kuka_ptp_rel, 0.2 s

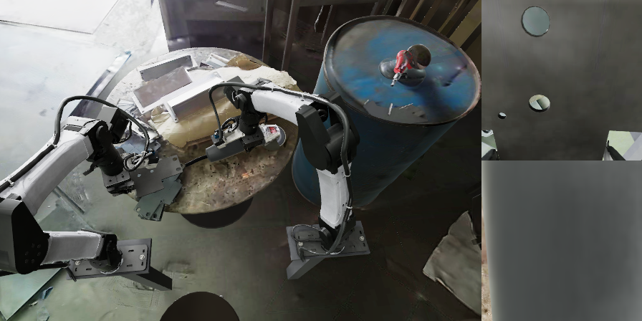R joints 32 115 85 -56 -4 -78, 329 -93 63, 4 12 -99, 94 33 8, 51. L joints -16 75 55 -70 -2 56, 198 263 114, 1 4 -100, -95 -32 -2, 65. Camera -178 -44 848, 49 -3 -87, -8 -100 -1

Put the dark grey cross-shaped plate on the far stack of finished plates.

R: PTP_REL {A1 0.15, A2 0.25, A3 -0.73, A4 1.51, A5 0.39, A6 -0.12}
R: GRIP(10.8)
L: PTP_REL {A1 5.76, A2 0.99, A3 0.73, A4 3.00, A5 0.04, A6 5.76}
L: GRIP(23.8)
